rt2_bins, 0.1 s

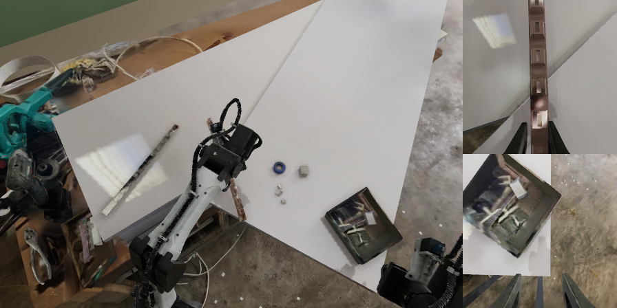R 307 -258 325, 53 -2 -85, -5 -100 -1, 42. L 431 235 269, 42 32 -85, 67 -74 6, 21. Camera 97 52 970, 46 21 -86, 42 -91 0

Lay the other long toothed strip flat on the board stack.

0 128 128 128 128 128 128 140 128 137 128 130 128 118 255
